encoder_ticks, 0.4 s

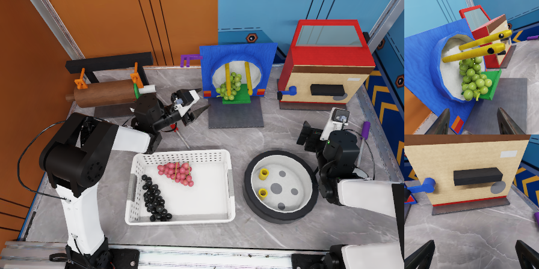R joints 2 88 21 48 14 6, 384 -336 92, 91 -22 -34, -23 -97 -1, 99. L joints -19 122 58 63 38 25, 468 36 137, 54 -84 -3, -77 -48 -41, 56. Camera -5 -11 720, 50 7 -86, 3 -100 -6
2072,3047,2283,2591,2212,2115,99,1836,3438,2704,2761,2485,2338,56

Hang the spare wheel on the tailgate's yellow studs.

2077,3029,2310,2509,2202,2124,58,1836,3438,2702,2761,2485,2338,56
